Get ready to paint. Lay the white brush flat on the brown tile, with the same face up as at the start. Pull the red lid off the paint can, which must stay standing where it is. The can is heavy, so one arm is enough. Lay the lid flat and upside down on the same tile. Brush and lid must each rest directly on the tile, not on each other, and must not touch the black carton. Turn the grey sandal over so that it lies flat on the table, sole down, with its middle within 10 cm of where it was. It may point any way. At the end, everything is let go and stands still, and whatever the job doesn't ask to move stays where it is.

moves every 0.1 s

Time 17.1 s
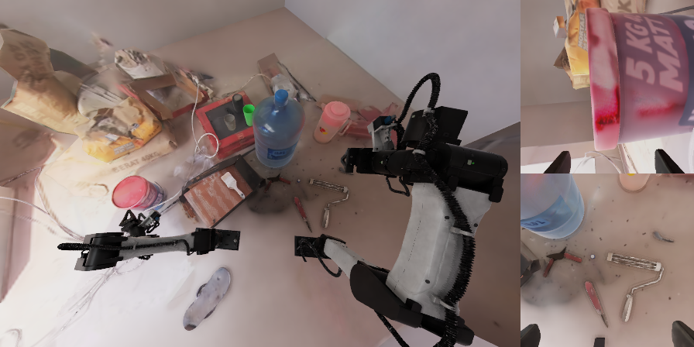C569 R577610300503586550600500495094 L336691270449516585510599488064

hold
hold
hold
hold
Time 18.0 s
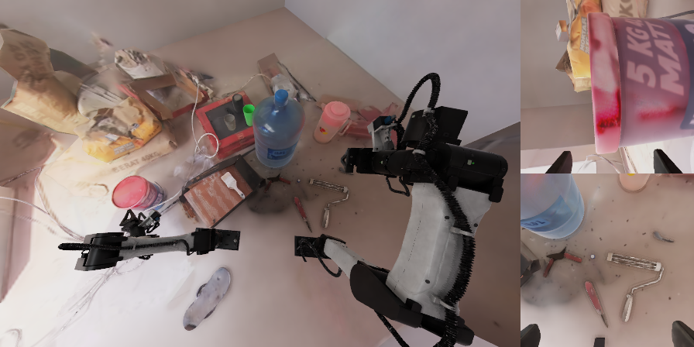C569 R577610300503586550600500495094 L337691271451515586510599488061

L497501514
L496502520
L494503519
L493502515499497500500
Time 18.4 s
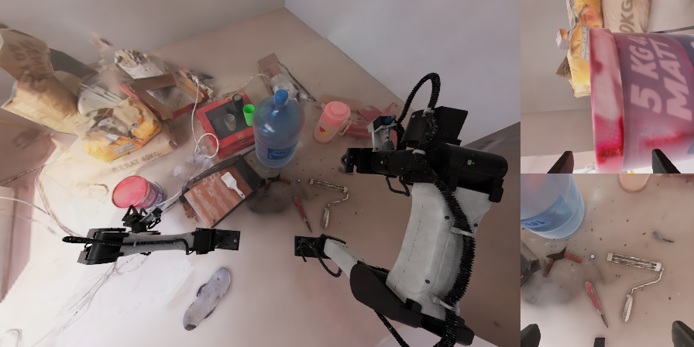C569 R577610300503586550600500495094 L337691277453515587510599489060

L493502507499496501500
L493501502499496501500
L494501500499496501500
L495500500499496500500
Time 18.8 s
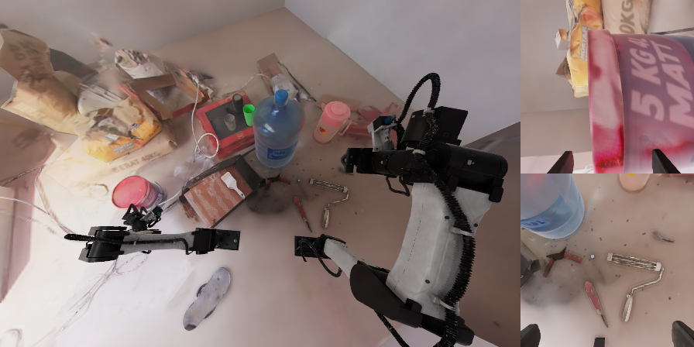C569 R577610300503586550600500495094 L337692278453514587510599489060

L495500500499496500500
L496500500499497500500
L497500501
L498500501
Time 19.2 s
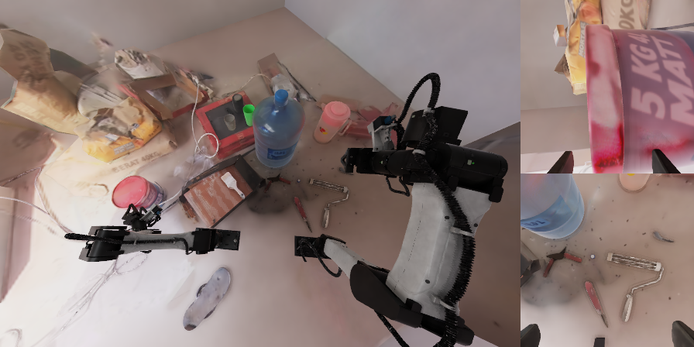C569 R577610300503586550600500495094 L336692278451515586510599488060

hold
hold
hold
hold
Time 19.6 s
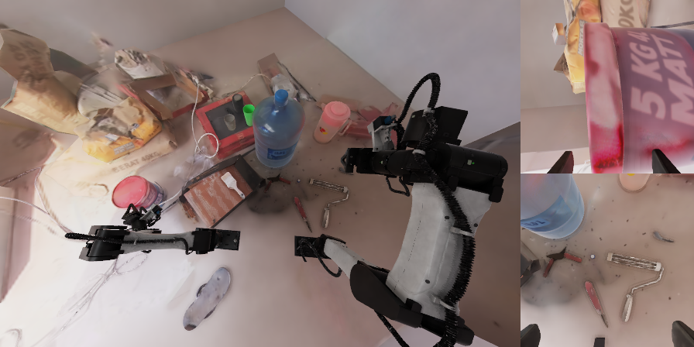C569 R577610300503586550600500495094 L335692278450515585510599488060

L500499501500500500486
L499499502500500500486
L499499502500500500460
L499499501500500500460
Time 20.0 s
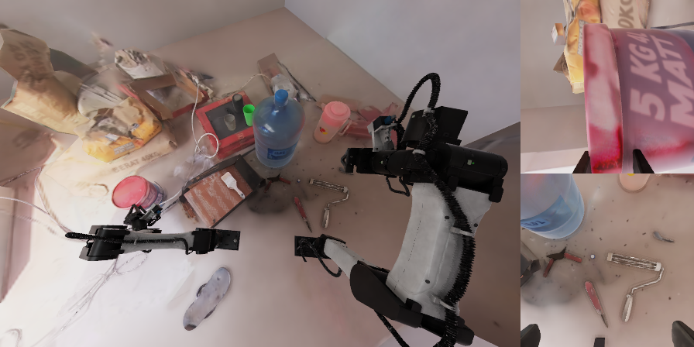C569 R577610300503586550600500495094 L335692279450515585510599488024

L499498501500500501470
L501500499500500499485
L501500499500500499485
L501500499500500499485
L501492499500500501490
L500483499500500502490
L505478501500503501490
L510473503500505499490
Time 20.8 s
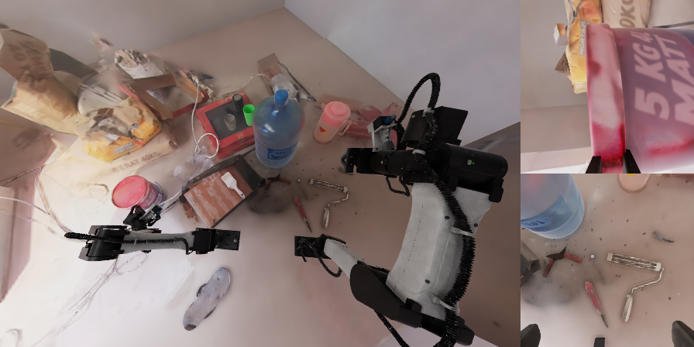C569 R577610300503586550600500495094 L336691279450516585510599488016

L515459509501512497490
L521445514503518494490
L528431519506523490490
L535433520506524485490
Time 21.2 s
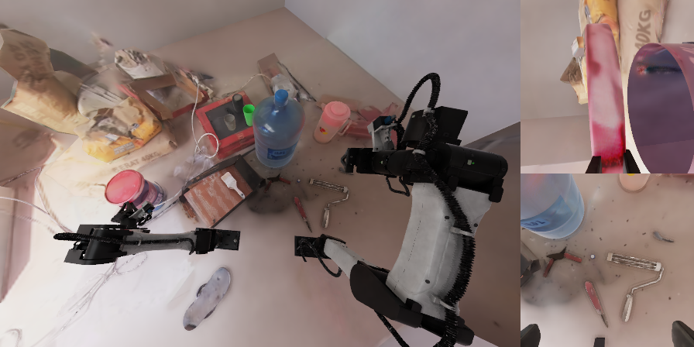C569 R577610300503586550600500495094 L338675281459516590513598488016

L543450519506522475490
L548461517506519468490
L551470513505515461490
L554473510505512457490
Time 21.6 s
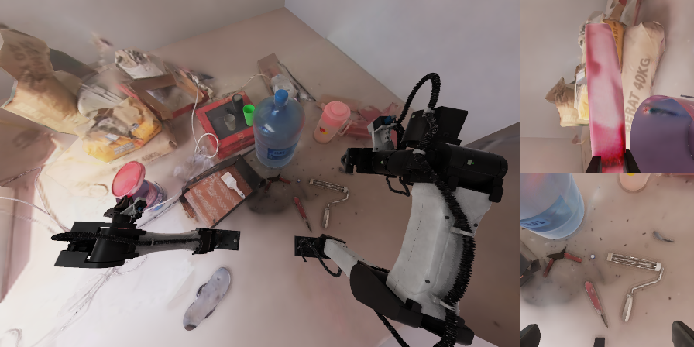C569 R577610300503586550600500495094 L348663285477522595538592488016

L558477507504509453490
L562481505504507449490
L567485502502504444490
L570486501501503441490
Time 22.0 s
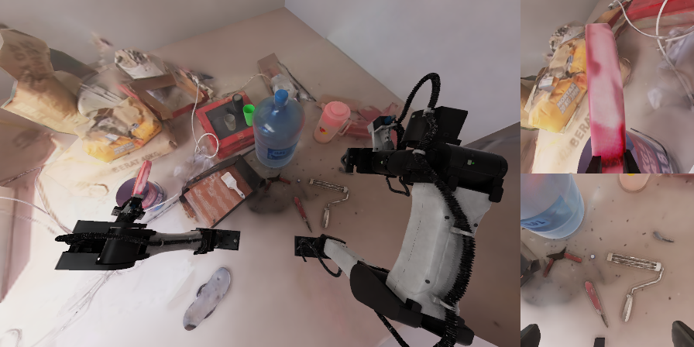C569 R577610300503586550600500495094 L363662286492531595575565485016

L572488498499500437490
L572489495497499434490
L570493492494497431490
L566495490492496429490
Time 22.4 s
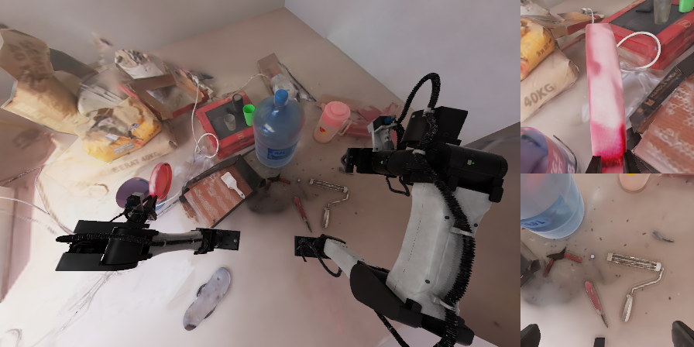C569 R577610300503586550600500495094 L381663284511538592598512483016

L558501487491495428490
L552508485490494427490
L544517483491494428490
L538521481491493430490
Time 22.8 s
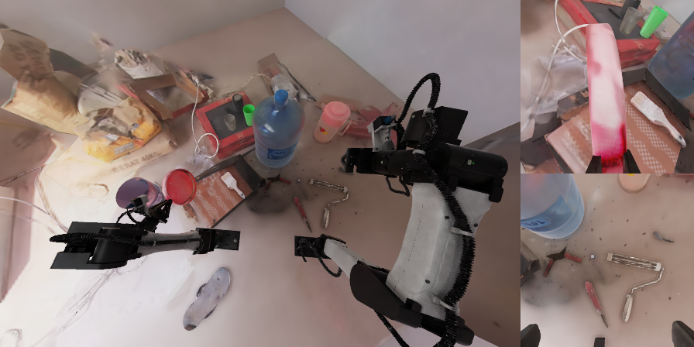C569 R577610300503586550600500495094 L395670280531536588586450489016

L535526481492493433490
L534528481492494436490
L535530483494494441490
L535532484495495445490
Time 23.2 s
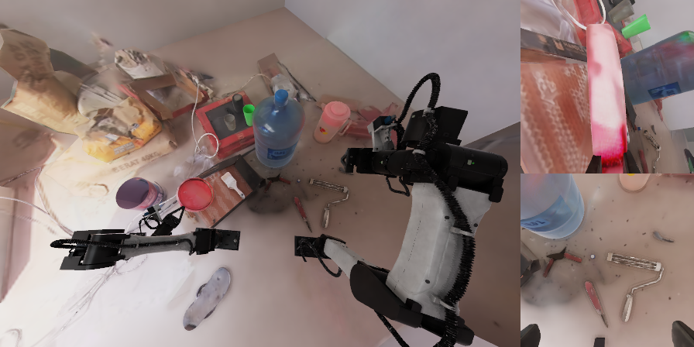C569 R577610300503586550600500495094 L404686275543523587546411501016

L535531488497495452490
L534531490498496458490
L524527493499497470490
L514525495500498478490
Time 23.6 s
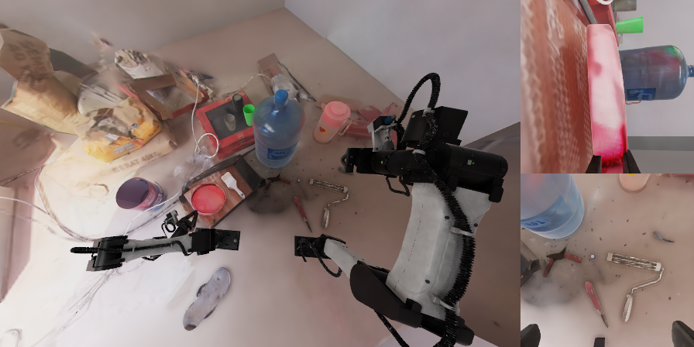C569 R577610300503586550600500495094 L413701272546511588513401506016

L506516497501499485490
L503511498501499488490
L503501498502499491490
L503495498502499492490
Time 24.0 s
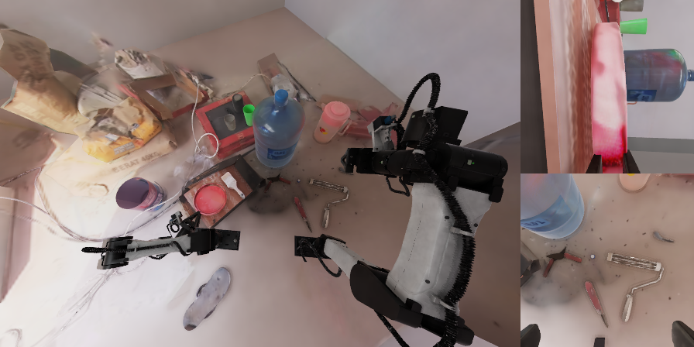C569 R577610300503586550600500495094 L414707272547509588507400506016

L503491498502499493490
L503490498502499493490
L503490498502499493490
L503490498502499493490
L503490499502499494490
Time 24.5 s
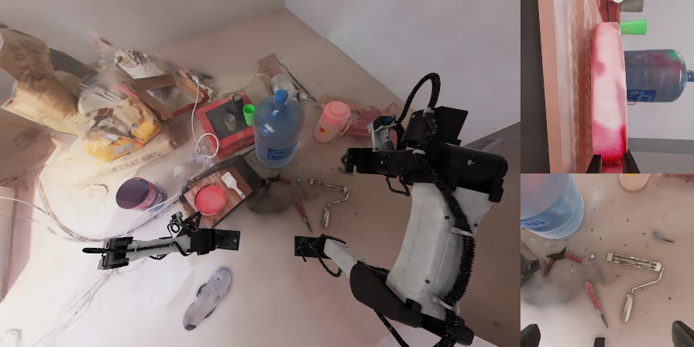C569 R577610300503586550600500495094 L414707272546508588506400506016

L502490499502499494490
L502490500502500495490
L502490500502500495490
L502491500501500495490
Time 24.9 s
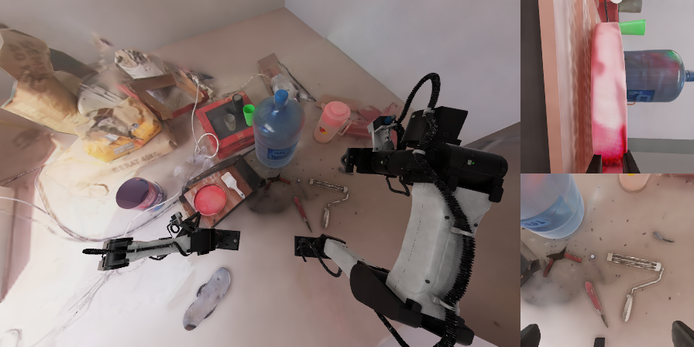C569 R577610300503586550600500495094 L413707271546507588505400506016

L502492501501500495490
L502495500501500497490
L502497500
L501499500
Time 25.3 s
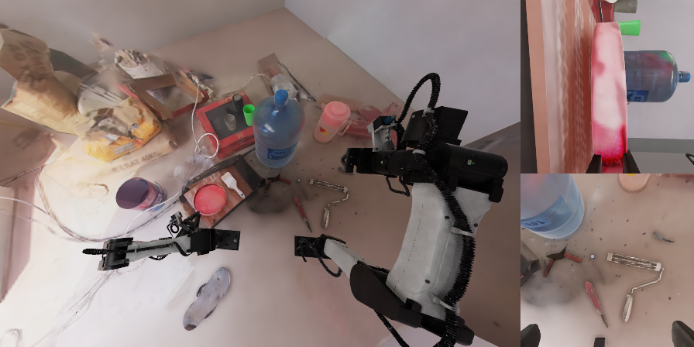C569 R577610300503586550600500495094 L414705271546505588502400505016

L501500500
hold
hold
L501507499
L501513499
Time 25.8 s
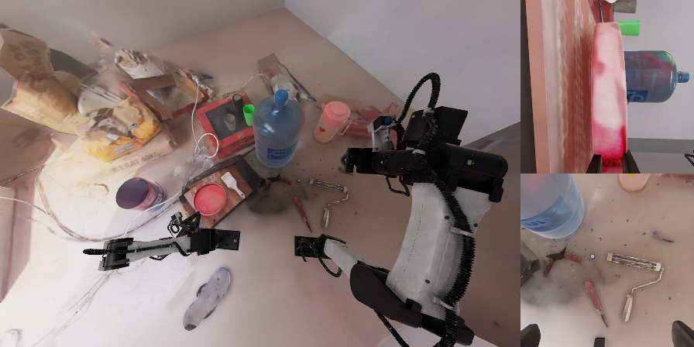C569 R577610300503586550600500495094 L414705271546505589501400504016

L500512499497500501514
L498509499494500504511
L495510499488500507534
L494514498483501510524
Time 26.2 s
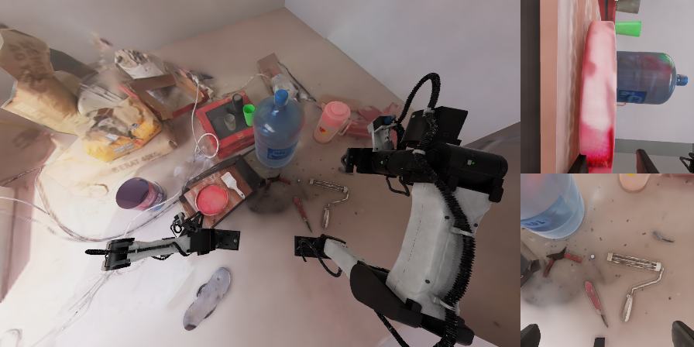C569 R577610300503586550600500495094 L416706271546506589496400508043

L490514498477502515515
L490519499472503520500
L494510497472504519500
L497502495472505517500
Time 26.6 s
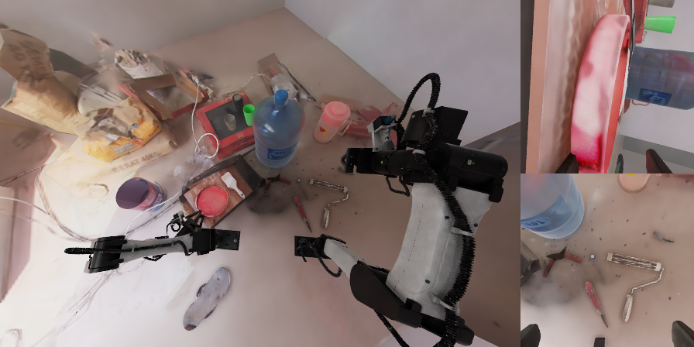C569 R577610300503586550600500495094 L418704271548530583507405530051

L493504477470504506500
L488508461467502496500
L483516442458498483500
L482517428450495474500
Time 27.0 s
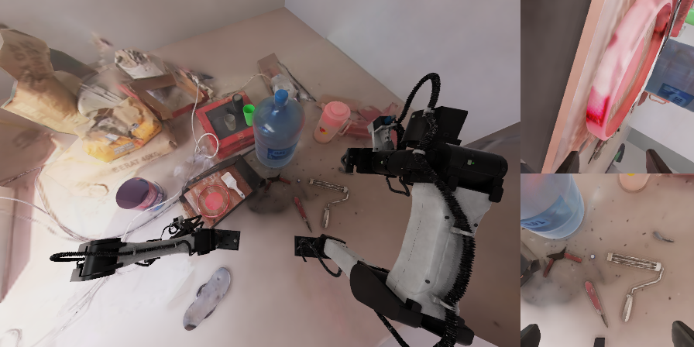C569 R577610300503586550600500495094 L418705260554549569501418558051

L480515416444492470500
L483511410440490468500
L488507406439488469500
L492505404438487470500
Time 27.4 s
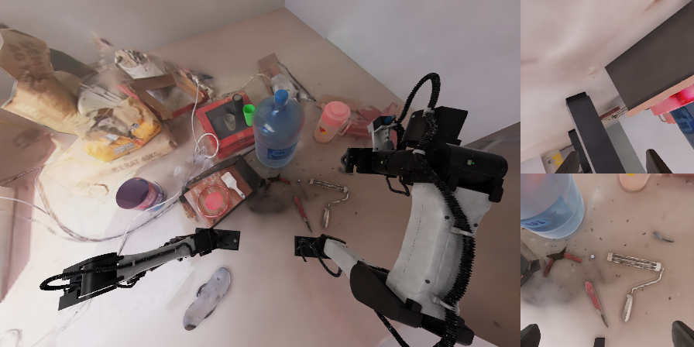C569 R577610300503586550600500495094 L410709235563565543476463590051

L494504404438487474500
L493503403437487478500
L493501402436488483500
L491500400435489486500
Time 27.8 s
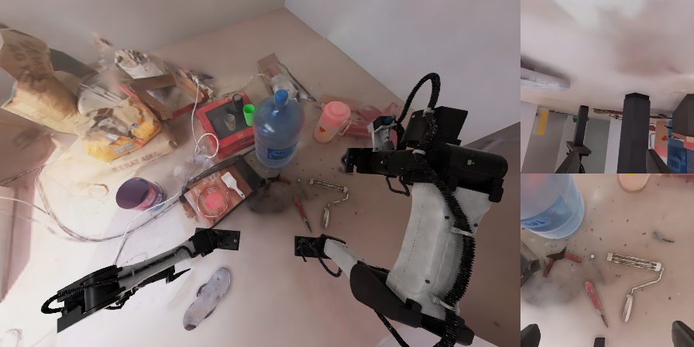C569 R577610300503586550600500495094 L407712208573567514462522590051

L491500399435491490500
L489500399435493493500
L490500407438495496500
L489500413442496498500
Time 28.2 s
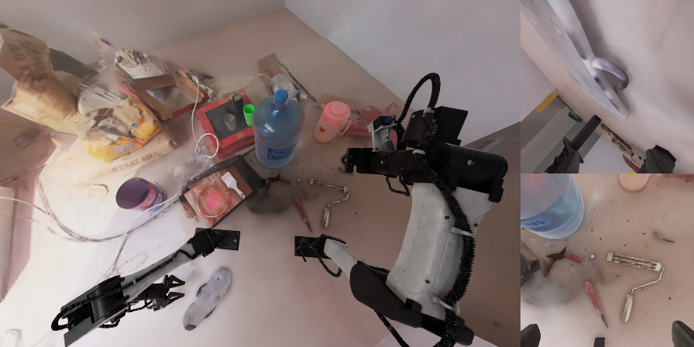C569 R577610300503586550600500495094 L404714181578560485460568562051

L490500427451498500500
L490501438458499501500
L491499453466501502500
L490498462471501503500
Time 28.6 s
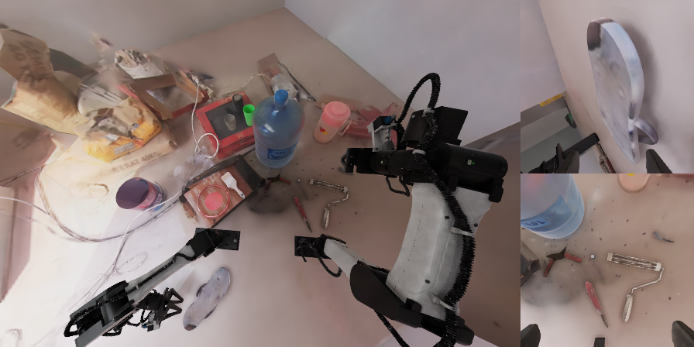C569 R577610300503586550600500495094 L404716167580550468462585537051

L489496473477502503500
L488497478482501504500
L489497483486501505500
L490498486488501505500
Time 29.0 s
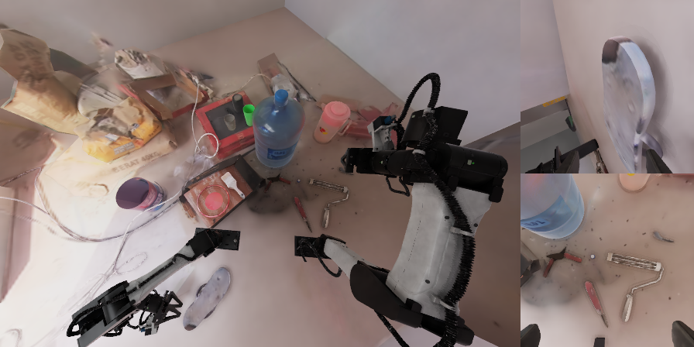C569 R577610300503586550600500495094 L404715164580547463463588531051

L490499487489501505500
L490499488489500505500
L490500489491500505500
L492501491493500505500
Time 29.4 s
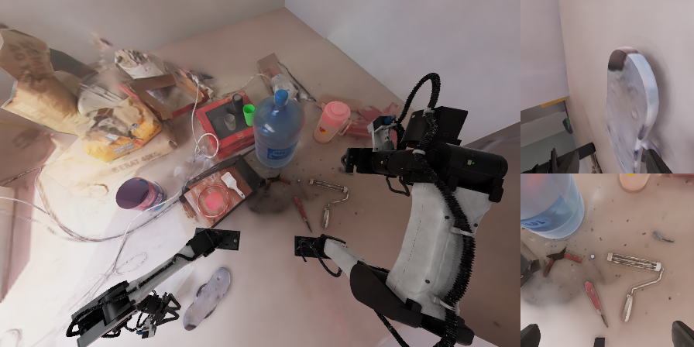C569 R577610300503586550600500495094 L402714161579546460461589525051

L495503495496500503500
L497503498498500502500
L498503499
L499502499
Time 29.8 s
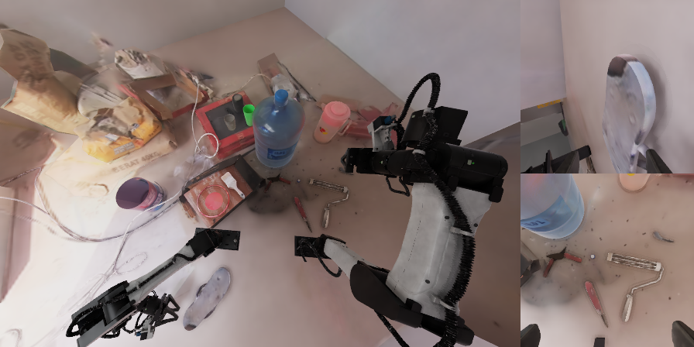C569 R577610300503586550600500495094 L401715161578546459460589522051

L499502500
hold
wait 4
L500509496500500499500
L500519491499500498500
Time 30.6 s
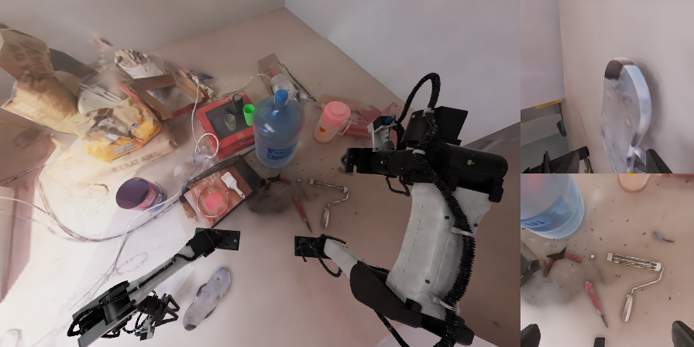C569 R577610300503586550600500495094 L400717160578547458459588522051

L503531486498500496500
L508537484498500494500
L516527484498500494500
L521514485499501494500
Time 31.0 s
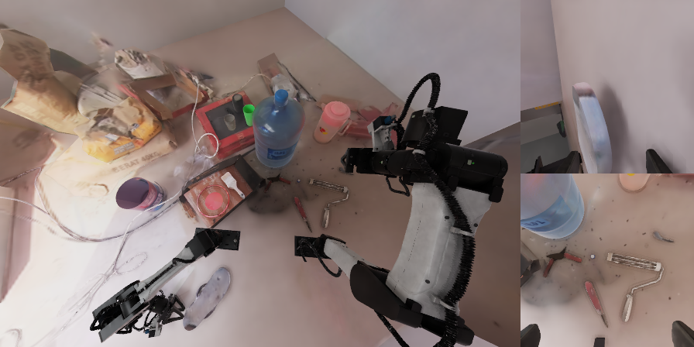C569 R577610300503586550600500495094 L402729155579543457461590519051

L524500487500501496500
L525500489
L523500493501500498500
L516501492
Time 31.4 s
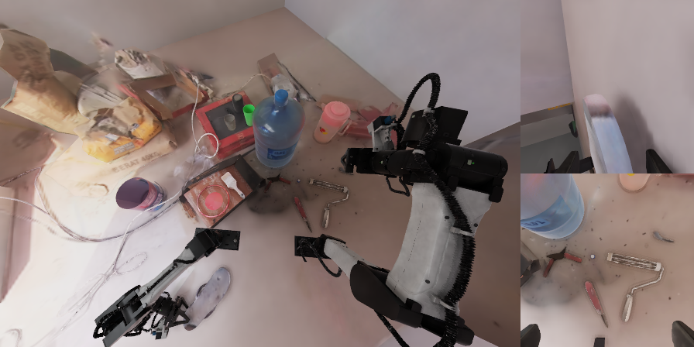C569 R577610300503586550600500495094 L410729152582537456469593520051

L507501493500498505500
L503501496500498505500
L499501498501498506500
L498501499501498506500
